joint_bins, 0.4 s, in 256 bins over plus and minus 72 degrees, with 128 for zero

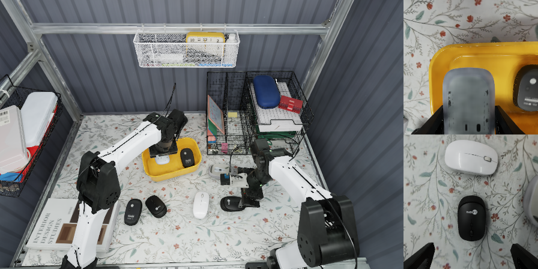R joints 9 84 57 -59 -21 -80, 244 -204 106, 1 37 -93, 100 -1 0, 88. L joints -34 129 119 -72 -22 -47, 421 94 118, 29 23 -93, 28 -95 -14, 56. Camera -118 -50 886, 63 -2 -77, -2 -100 1

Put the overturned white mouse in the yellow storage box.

128 127 128 128 128 128 254 128 128 128 128 128 128 45
